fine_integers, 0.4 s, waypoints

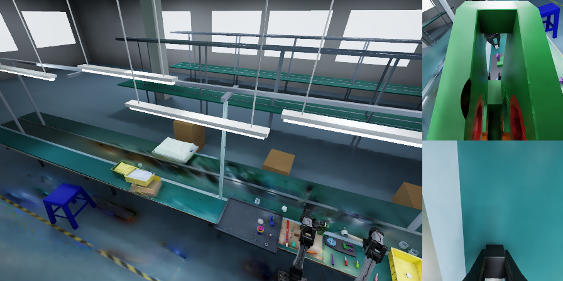R 434 -414 17, 0 -8 -100, -100 2 0, 21. L 423 -20 166, 9 -91 -39, -95 4 -30, 27. Camera -861 589 1754, 80 25 -54, 30 -95 0
43391,-41413,1718,21554,-22039,919,2147,42350,-1992,16571,13674,-17494,12319,2657

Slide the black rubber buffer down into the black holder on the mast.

43468,-41420,1891,21588,-22063,887,0,42346,-1992,16567,13674,-17493,12317,0
